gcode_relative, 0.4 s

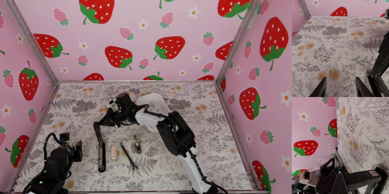R 339 171 128, -14 92 -37, -1 -38 -93, 0. L 236 282 110, 90 4 -42, 4 -100 -1, 49. Camera -121 -59 885, 64 0 -77, -1 -100 0

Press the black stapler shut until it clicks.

T1 G91 G1 X-40.7 Y-10.7 Z-0.6 A-13.0 B-1.0 C-3.3 S0.0
T2 G91 G1 X3.9 Y25.8 Z10.0 A-0.1 B11.9 C1.7 S50.0
